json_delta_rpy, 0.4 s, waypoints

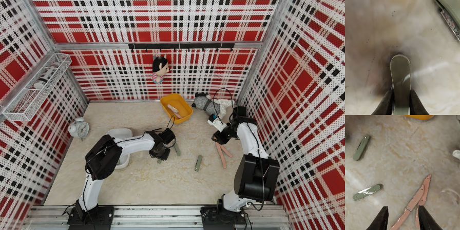R 346 -307 157, 34 35 -87, 70 -71 -1, 42. L 300 -6 14, 15 -6 -99, -38 -93 0, 21. Camera -120 -73 902, 64 0 -77, 0 -100 0

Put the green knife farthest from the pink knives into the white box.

{"right": {"grip": 0.46}, "left": {"position": {"x": 2.0, "y": 39.5, "z": 51.6}, "rotation": {"roll": 0.5, "pitch": -0.1, "yaw": 0.9}, "grip": 0.09}}
